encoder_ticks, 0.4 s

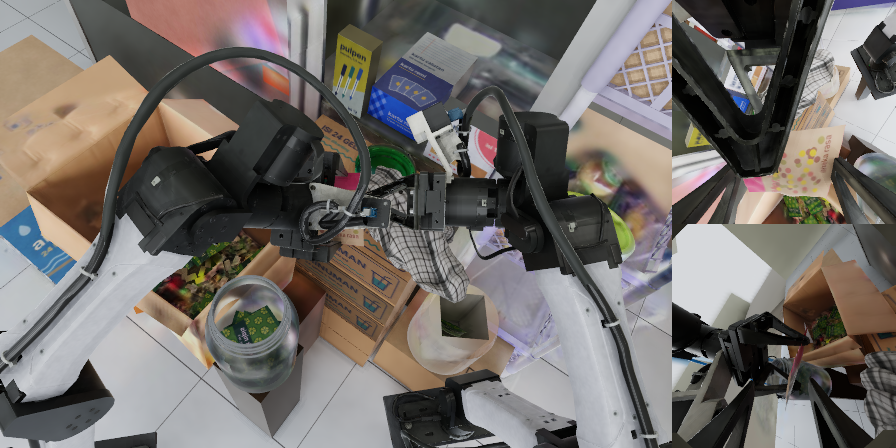R joints 4 63 84 -58 -62 21, 218 -142 823, 31 91 -28, 48 -41 -78, 55. L joints -59 112 141 -74 6 53, 233 -105 789, 29 -66 -69, -82 19 -53, 82. Camera -81 -10 1297, 49 -15 -86, -16 -98 8
2094,2765,3000,1393,1347,2289,55,1382,3319,3657,1206,2119,2647,82

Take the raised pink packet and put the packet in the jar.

2119,2761,2964,1431,1395,2354,49,1382,3319,3657,1206,2119,2647,78
